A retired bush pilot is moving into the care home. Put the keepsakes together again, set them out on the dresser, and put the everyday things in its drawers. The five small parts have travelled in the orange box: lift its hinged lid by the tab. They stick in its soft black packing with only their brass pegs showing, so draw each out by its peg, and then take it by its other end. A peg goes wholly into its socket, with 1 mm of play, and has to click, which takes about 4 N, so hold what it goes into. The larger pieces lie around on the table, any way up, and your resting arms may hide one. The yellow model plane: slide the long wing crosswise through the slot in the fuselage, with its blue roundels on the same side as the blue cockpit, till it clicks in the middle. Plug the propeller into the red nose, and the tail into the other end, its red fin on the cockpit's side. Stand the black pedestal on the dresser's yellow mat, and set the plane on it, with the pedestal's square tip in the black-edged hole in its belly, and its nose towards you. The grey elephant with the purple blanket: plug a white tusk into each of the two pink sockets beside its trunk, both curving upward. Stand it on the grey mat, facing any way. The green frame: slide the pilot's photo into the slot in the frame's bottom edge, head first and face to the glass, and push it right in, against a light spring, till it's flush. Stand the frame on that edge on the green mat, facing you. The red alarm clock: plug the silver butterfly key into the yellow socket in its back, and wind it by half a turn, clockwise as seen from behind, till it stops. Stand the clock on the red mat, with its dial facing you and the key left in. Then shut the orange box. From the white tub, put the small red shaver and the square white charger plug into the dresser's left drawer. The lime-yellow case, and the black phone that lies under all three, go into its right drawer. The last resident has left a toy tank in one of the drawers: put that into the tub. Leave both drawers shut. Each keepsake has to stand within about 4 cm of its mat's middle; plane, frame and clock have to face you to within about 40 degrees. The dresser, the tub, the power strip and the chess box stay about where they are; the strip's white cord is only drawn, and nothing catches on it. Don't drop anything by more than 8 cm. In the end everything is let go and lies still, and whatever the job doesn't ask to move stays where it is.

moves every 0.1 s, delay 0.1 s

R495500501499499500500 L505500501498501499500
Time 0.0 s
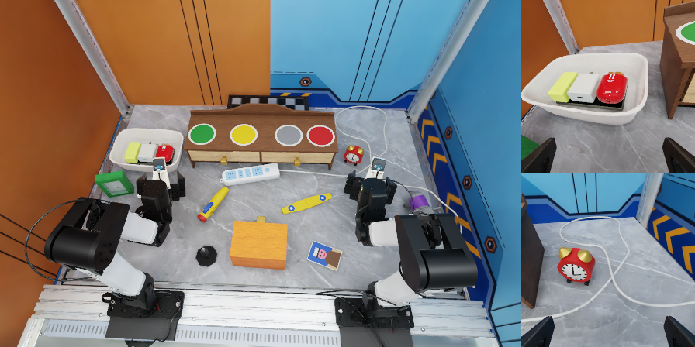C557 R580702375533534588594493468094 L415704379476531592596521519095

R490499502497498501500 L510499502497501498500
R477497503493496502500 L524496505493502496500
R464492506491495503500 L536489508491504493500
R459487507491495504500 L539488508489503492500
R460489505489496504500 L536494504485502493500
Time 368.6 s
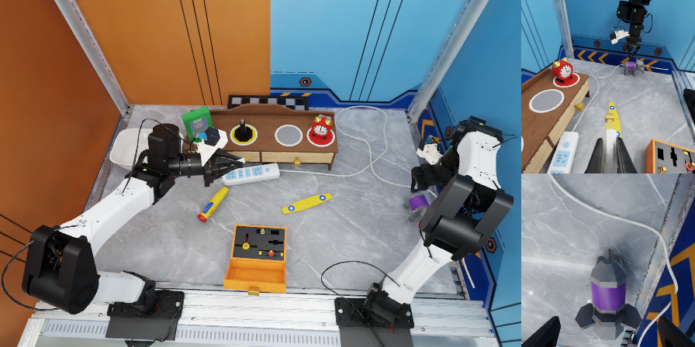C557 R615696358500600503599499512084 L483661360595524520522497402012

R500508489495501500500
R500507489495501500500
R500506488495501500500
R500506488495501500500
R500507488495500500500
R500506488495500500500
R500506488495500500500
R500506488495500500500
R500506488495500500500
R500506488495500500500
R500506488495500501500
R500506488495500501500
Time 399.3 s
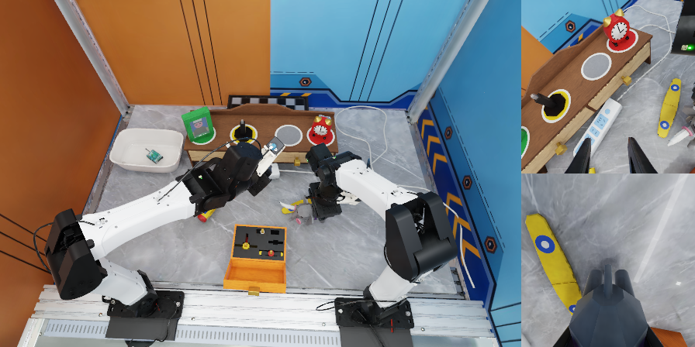C557 R537709347494600500518501402047 L498667363542556571567534434033

R512510498497501492490 L495502501
R512510498497501492490 L495502501
R512510498497501492490 L495502501
R512510498497500492490 L496502501
R512510498497500492490 L496502501
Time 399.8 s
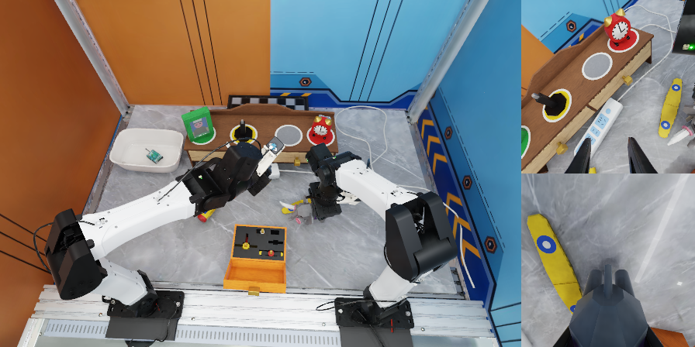C557 R537709347494600501518502402047 L497667363541556571567534434033

R512510498497500492490 L497501501
R512510498497500492490 L498501500
R512510498497500492490
R511508498497500493490
R509505497498500495490
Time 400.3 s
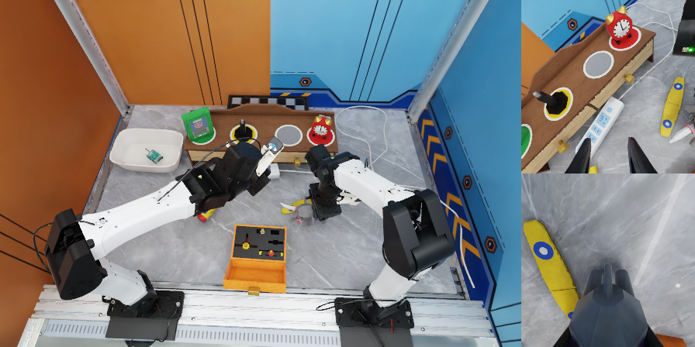C557 R538711347497600499517500402047 L497667363540557572567535435033

R506501497499500497490
R505500497
R504500497
R504500497
R504500497
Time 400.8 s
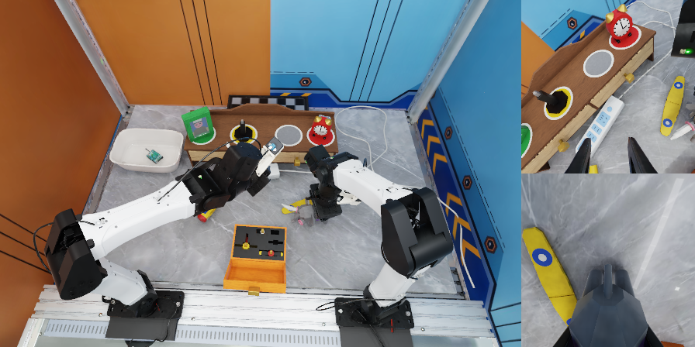C557 R539712347499600499517499402047 L497667363540557572567535435033

R504500497
R504500497
R504500497
R503500496
R502500497
R501500497
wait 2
R501501499
R501502499
R501504499
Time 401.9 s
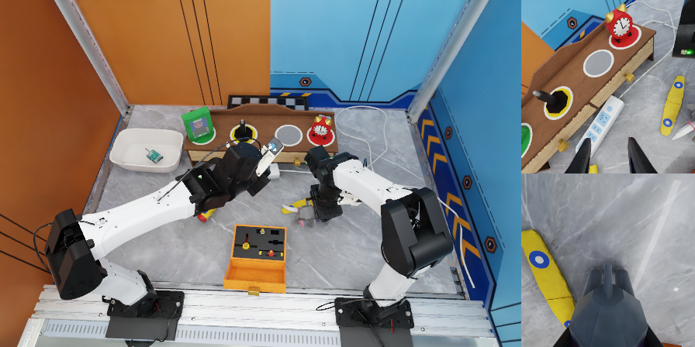C557 R540712347500600498517498402047 L496667363540557572567535435033

R501507500
R500507501
R499508503
R498509504
R498509504
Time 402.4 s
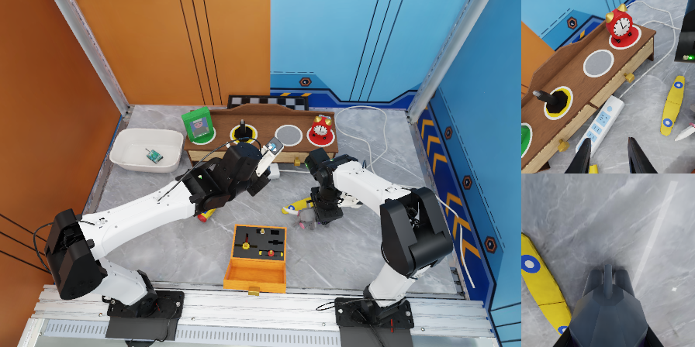C557 R540714345501600497517496402047 L496667363540557572567535435033

R498510504
R498510505
R500500500500500500490
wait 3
R500500500500500500526 L495500502499499500500
R500500500501500500525 L490500504499497500500
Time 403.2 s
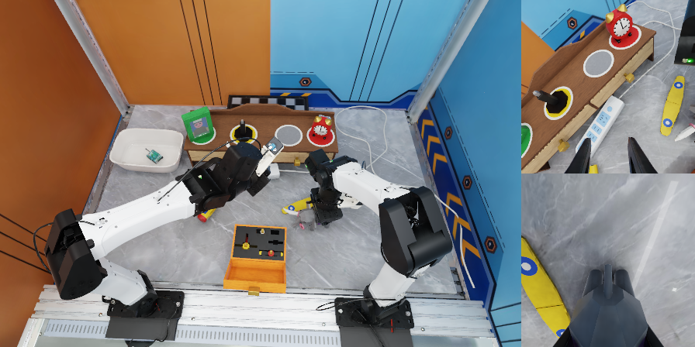C557 R540715345501600496517496402047 L496667363540557572567535435033

R500500500501500500523 L477501508498494500500
L466502511497492500500
L459502511496490500500
L456504509496490499500
L457509506494490499500
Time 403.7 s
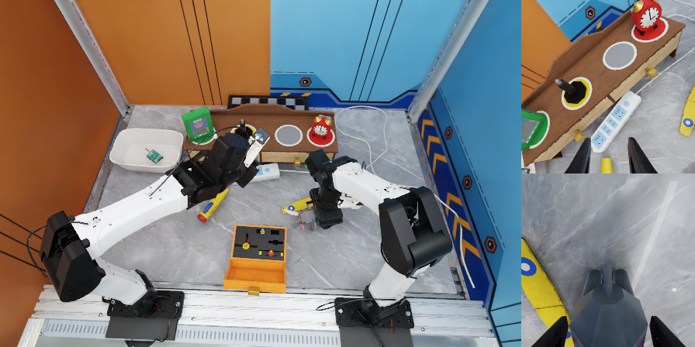C557 R540715345501600496517496402071 L486666370532558575573535442033

R499498502 L456513505493491499500
R499498502 L468513502493494499500
R499492502 L468513501494494499500
R499486502 L467513501494493499500
R499480502 L460514503494491498500
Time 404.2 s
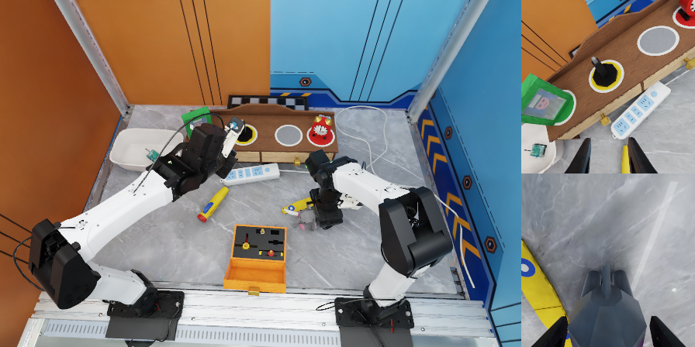C557 R540715345501600496517496402071 L470667376521560577581533451033

R499481502 L469512500494493498500
R499473502 L470512499494494497517
R500466500 L468511498495495497517
R500465500 L468511498495495496509
R495465497500495500500 L478508491497504493500
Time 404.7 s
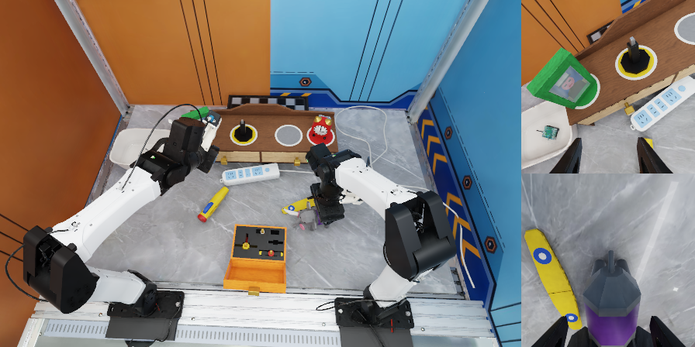C557 R540707346500600498517498402071 L455668380512563577587530462050

R492468493498491499500 L492504484500513490500
R484473490497483499500 L503501479503521488500
R478478490497478499500 L511494479506525486500
R475484488497474499500 L517491480508528485500
R474488488496473499500 L518491480508530484500
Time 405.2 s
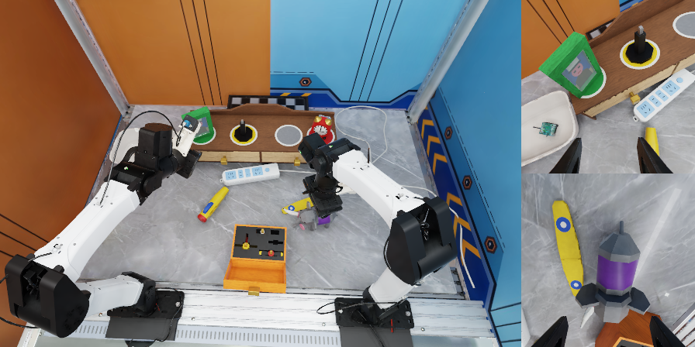C557 R534696345500600500533500406071 L447668375526560575586521453050

R473491489496472498500 L519492479509531484500
R472493490496472498500 L519491477510531484500
R472493489497472498500 L521490474511532484500
R472493489497472499500 L521488472511532484500
R472494489497472499462 L520486470512532484500
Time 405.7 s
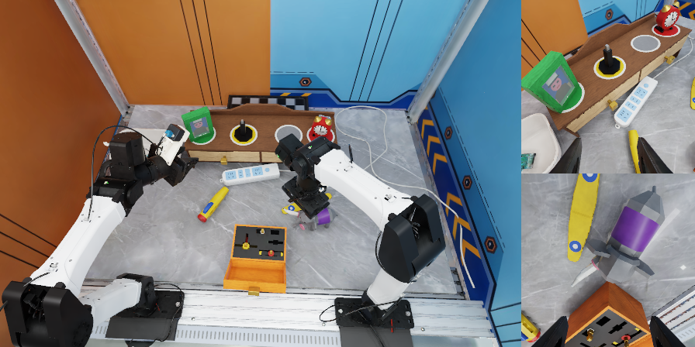C557 R522691341501600499563499423071 L447666370555547569573511433050

R472496489497472499462 L519486468512532484500
R471497488497471499479 L518486466512532484500
R470498487498471499500 L517486464513532484500
R469498487498471499500 L515487466512530485500
R469499487498472499500 L513490467510527487500
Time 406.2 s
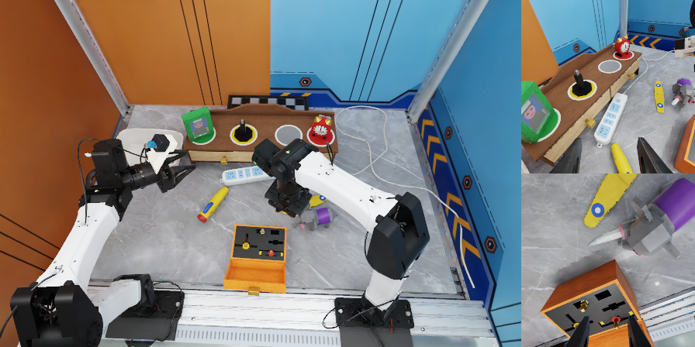C557 R510689337501600499587499450034 L449662363580528554554509416050

R469500488499472499500 L511492474507521490500
R471501488499473499500 L509497481504515493500
R480501491499480499500 L508502486501511496500
R484507494499484499500 L506505489500508497500
R488511496499488499500 L504506490499506497500
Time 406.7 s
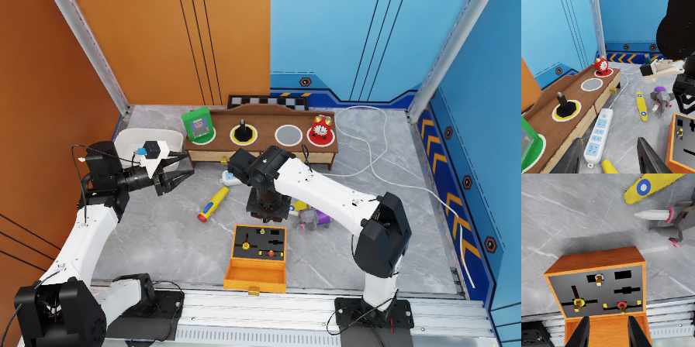C557 R499688332501600500598499480034 L451658358589516542540513409050

R488514497499489499500 L504506491498505497500
R489513499499491499500 L504507492498505498500
R491515500499494499500 L504507492497505498500
R494516501499497499500 L504507492497505498500
R495517501 L504507492497505497500
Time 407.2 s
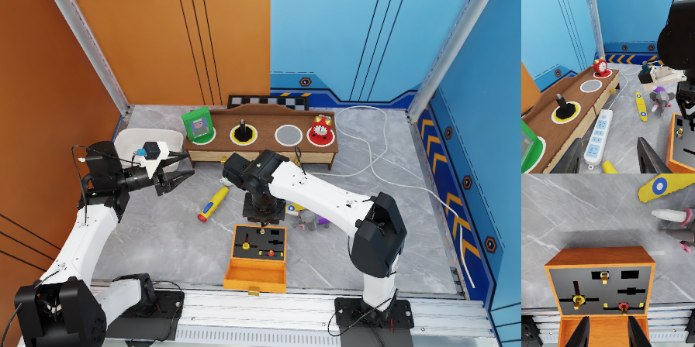C557 R497690331501600500599499490034 L451658357590516541539514409050

R495518501 L503507492497504497500
R495517502 L503507492497504497500
R495515502 L503507492496504498500
R495512502 L504507492496504498500
R495510502 L504507492496504497500
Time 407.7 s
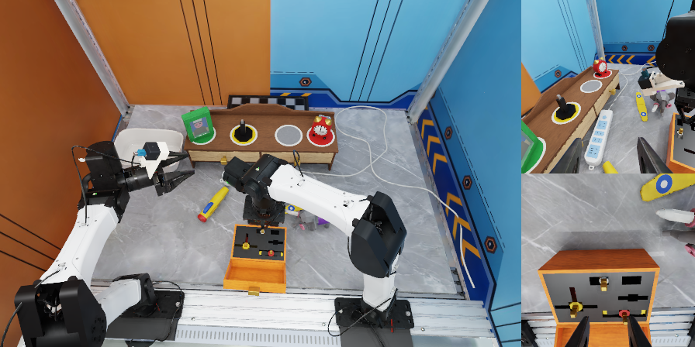C557 R497693331501600500599499490034 L451658357590515541539515409050

R496509501 L503506492497504497500
R496509501 L503506492497504498500
R497508500 L503507492497504498500
R498506500 L503507492496504498500
R498505500 L503507492496504497500
